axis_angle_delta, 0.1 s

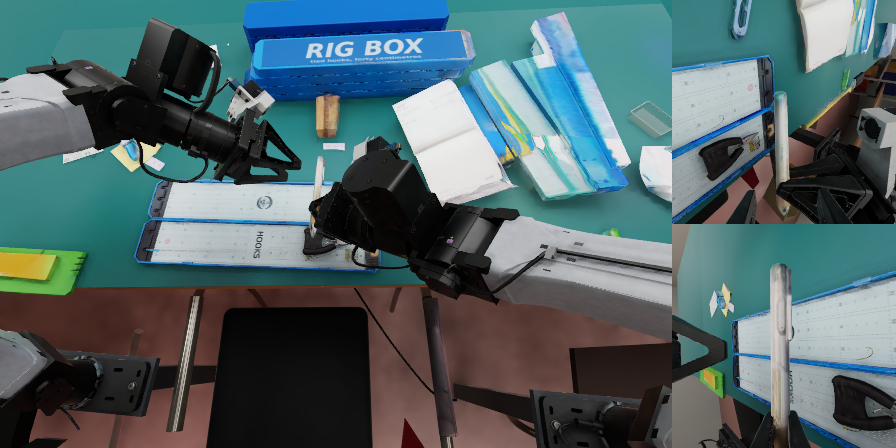R 272 41 120, 43 70 -58, -2 -63 -77, 10. L 318 90 154, 0 -78 -62, 1 -62 78, 40. Camera 57 -23 568, 39 7 -92, 8 -100 -5

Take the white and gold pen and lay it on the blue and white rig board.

right position: 0.0 -0.1 0.4; rotation: 0.78 -0.62 0.10 0.2; gripper: 0.0
left position: -0.1 0.1 -0.2; rotation: 0.82 0.52 0.24 0.4; gripper: 4.1
